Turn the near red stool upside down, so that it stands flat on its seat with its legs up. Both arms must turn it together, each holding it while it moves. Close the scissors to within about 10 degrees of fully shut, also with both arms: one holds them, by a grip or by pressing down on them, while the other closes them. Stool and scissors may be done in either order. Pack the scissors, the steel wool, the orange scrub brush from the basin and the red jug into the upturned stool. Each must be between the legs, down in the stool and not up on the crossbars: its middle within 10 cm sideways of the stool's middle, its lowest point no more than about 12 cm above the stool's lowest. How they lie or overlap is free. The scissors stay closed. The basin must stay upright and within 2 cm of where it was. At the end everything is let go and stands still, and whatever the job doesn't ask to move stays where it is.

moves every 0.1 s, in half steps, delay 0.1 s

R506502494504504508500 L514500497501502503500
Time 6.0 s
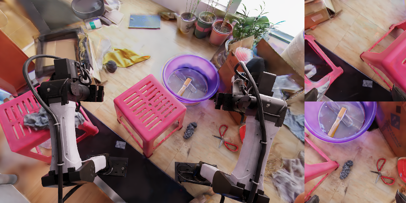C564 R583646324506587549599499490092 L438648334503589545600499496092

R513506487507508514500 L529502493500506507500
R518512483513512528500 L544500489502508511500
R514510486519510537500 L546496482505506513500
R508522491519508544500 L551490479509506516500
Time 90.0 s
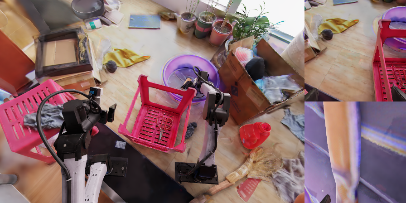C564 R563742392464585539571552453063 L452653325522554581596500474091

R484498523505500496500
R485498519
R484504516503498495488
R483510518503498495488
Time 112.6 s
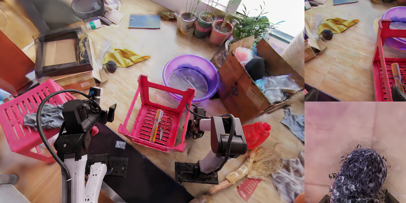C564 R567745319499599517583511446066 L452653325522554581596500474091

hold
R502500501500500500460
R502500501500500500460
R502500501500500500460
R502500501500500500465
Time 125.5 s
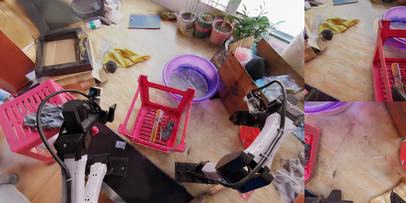C564 R607671312489595531599513494079 L452653325522554581596500474091

R556500485519494501500
R559500487520494499500
R568496485522494496500
R561494488521496495500
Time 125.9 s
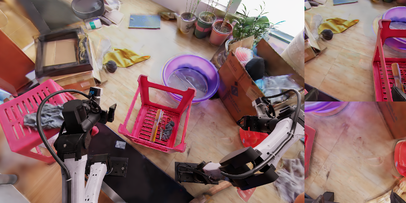C564 R615673309487593535599515496079 L452653325522554581596500474091

R567492490522494493500
R574488490524494490500
R569486491524496490500
R569492491524496490500
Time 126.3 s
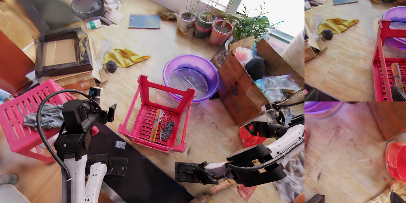C564 R627677305487590542599515498079 L452653325522554581596500474091

R576494491525496488500
R568492493522498488500
R570498492524498490500
R577498494526498486500
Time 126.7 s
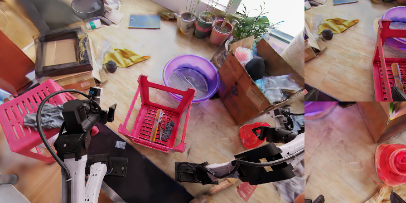C564 R636680302489587548599513499079 L452653325522554581596500474091

R569496494525500488500
R564502495524498490500
R562500498523498487500
R563500496523500487500
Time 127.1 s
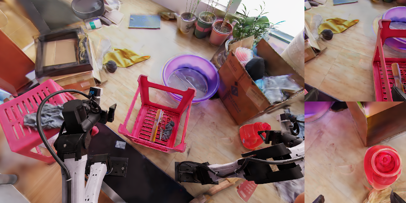C564 R646685301492583556600509501079 L452653325522554581596500474091

R546494497518500491500
R537492503517500492500
R535492509516500491500
R533496508514502493500
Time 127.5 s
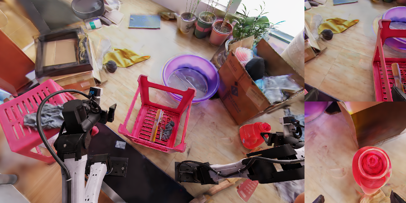C564 R651688301493580560600507503079 L452653325522554581596500474091

R528496505512502493500
R525496502511504495500
R521496502509504497500
R519500501510504499500
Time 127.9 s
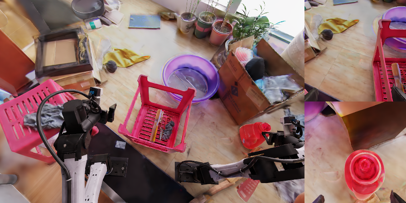C564 R655690303495578563600503504079 L452653325522554581596500474091

R516504501510504499500
R514502500509504501500
R509498497508504503500
R506498494508504503500
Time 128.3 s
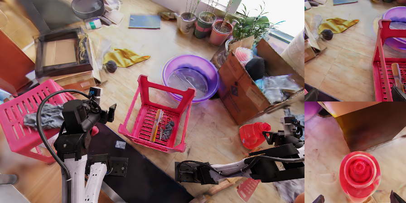C564 R657691304496577564600501504079 L452653325522554581596500474091

R506494494506504502500
R506492494506504502500
R506494494506504502500
R506494494506504502500
R505494496506504502500
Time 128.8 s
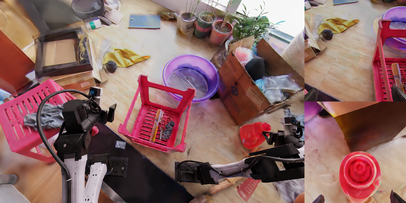C564 R657691303496576565600502504079 L452653325522554581596500474091

R504496498
hold
hold
hold
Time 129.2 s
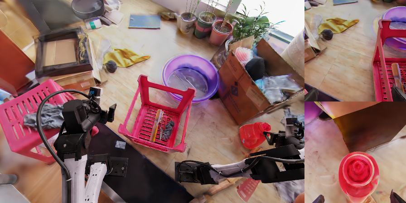C564 R657690303497575566600502503079 L452653325522554581596500474091

hold
R503518514
R507530526
R499534526
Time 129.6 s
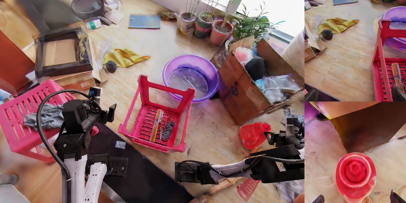C564 R659691303499574567600500502079 L452653325522554581596500474091

R492532530497498505500
R488526533
R489524531
R489524524497498505500
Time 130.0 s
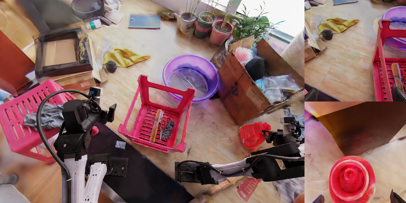C564 R660695307499574568600500502079 L452653325522554581596500474091

R490520518497500505500
R490518518
R489518519
R488518521
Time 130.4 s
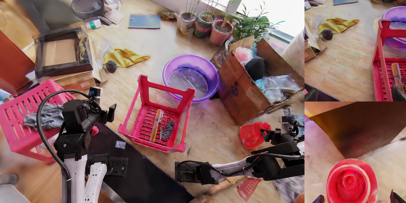C564 R660698309499574568600501501079 L452653325522554581596500474091

R488520521496498502500
R489516517496498502500
R488512514493498503500
R489508509494498501500
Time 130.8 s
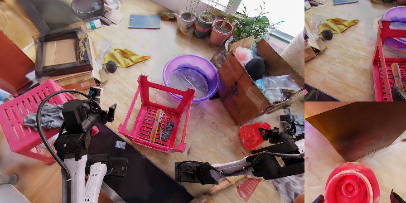C564 R660700310499573568600501501079 L452653325522554581596500474091

R492508509494496501495
R493508507494496501495
R493506507494496501500
R494502506
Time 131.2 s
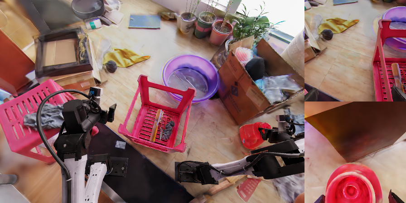C564 R659701311497574568600502501075 L452653325522554581596500474091

R498498503
hold
R503496499499500497460
R504494501499500497460
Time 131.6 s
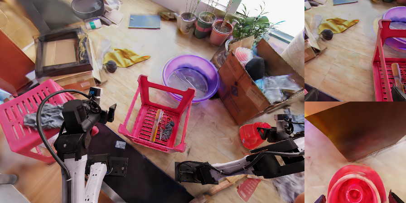C564 R658701311497575566600503502075 L452653325522554581596500474091

R502494501501500498460
R502494501501500498460
R502494501501500498460
R502494501501500498460
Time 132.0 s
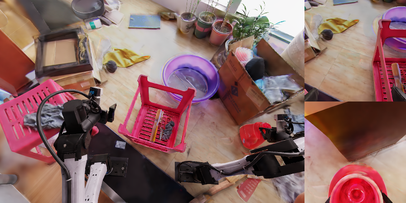C564 R658701311497575566600503502053 L452653325522554581596500474091

R502494501
R502494501
R502496501
R502496501
R502496501
R502496501
R502496501
R502496501
R502496501
R502496501
R502496501
R508472503502500494490
R514450505504500491490
R491422496503500492490
R463400487502500497490
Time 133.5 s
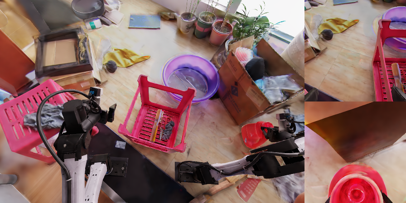C564 R659698312498575566600501502053 L452653325522554581596500474091

R434386480504500498490
R425382479505502496490
R412390484504502501490
R401404489503500507490
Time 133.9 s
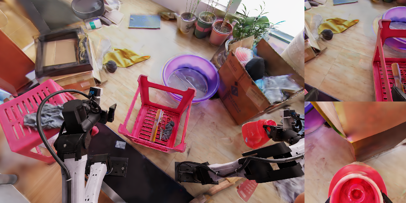C564 R649680309498575566600501502053 L452653325522554581596500474091

R396416504502500508490
R398418516502500508490
R401416525501502506490
R406412528499502504490
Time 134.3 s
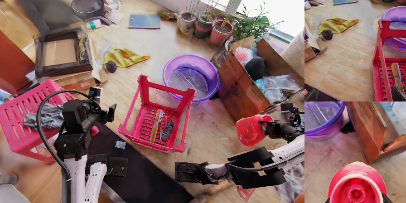C564 R632665310495575566600503504053 L452653325522554581596500474091

R413408536
R415408537499506502490
R415414537499506502490
R415416537499508502490
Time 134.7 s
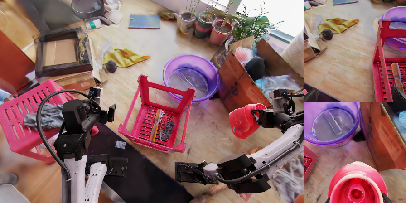C564 R616649317493574566600502508053 L452653325522554581596500474091

R414420534501508503490
R413424533501510503490
R411428529501512503490
R410432526502512504490
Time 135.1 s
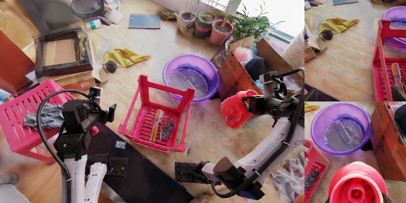C564 R602636324493573568599500511053 L452653325522554581596500474091

R420444518502514504490
R432456515499516504490
R442466511499516504490
R445472514499516504490
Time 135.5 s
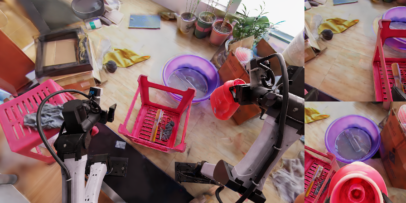C564 R583623329491570571599499513053 L452653325522554581596500474091

R446478516497516505490
R447480517497518505490
R448490523497518505490
R447496525495520504490
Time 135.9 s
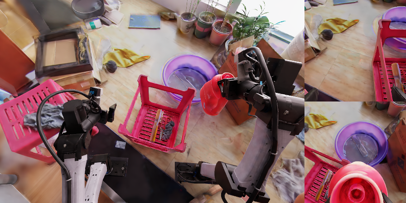C564 R569616331490568572599501514053 L452653325522554581596500474091

R449498526495520504490
R449502526495524504490
R447508525495526504490
R448512523496526502490
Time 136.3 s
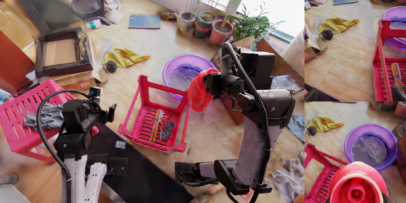C564 R555614334488568572599504513053 L452653325522554581596500474091

R448518523496528502490
R448524523496530502490
R452526525498532503490
R453536526496534502490
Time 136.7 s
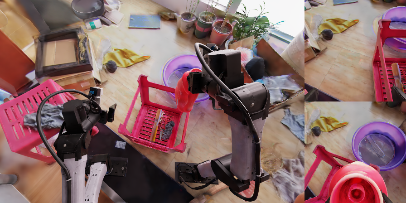C564 R541617335489570571599507509053 L452653325522554581596500474091

R453546526496536499490
R454558525494536498490
R459568525492538497490
R463574523493540496490
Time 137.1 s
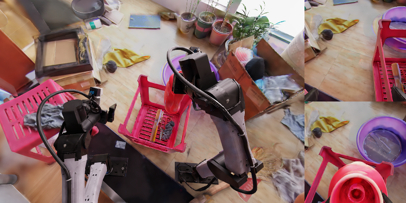C564 R530622335493572569600509500053 L452653325522554581596500474091

R465574523494538494490
R469580520497536493490
R473584518498534492490
R477584516499532490490
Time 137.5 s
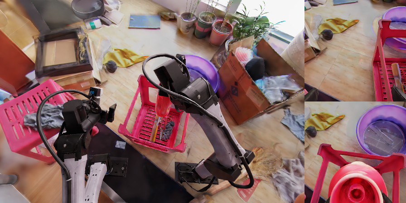C564 R521633336501575566599509488053 L452653325522554581596500474091

R479584513501530488490
R479588513502528487490
R483588510502526487490
R483590510503522488490
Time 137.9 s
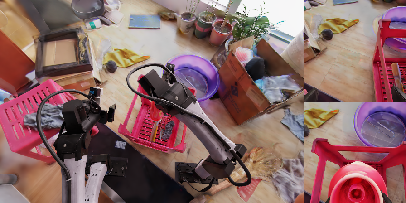C564 R514645336508576564597507479053 L452653325522554581596500474091

R484592509505518489490
R486588507505516489490
R488590504503512488490
R486592503505508489490
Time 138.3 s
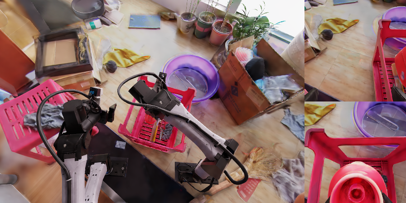C564 R509657336511577563596507474053 L452653325522554581596500474091

R487592501505506489490
R489594498503504488490
R492594497505500489490
R495594497505500489490
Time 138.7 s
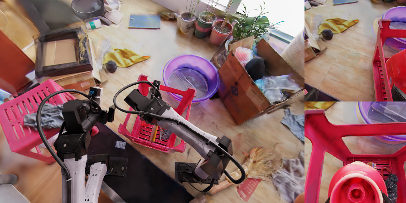C564 R503670335509576564596509475053 L452653325522554581596500474091

R501594491503498488490
R504584493503498488490
R509576494502498487490
R511564495502498487490
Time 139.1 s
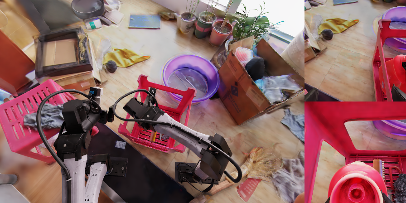C564 R499683334506575566597511478053 L452653325522554581596500474091

R512550496502500487490
R517548497502500487490
R517546500501500488490
R518546498502502487490
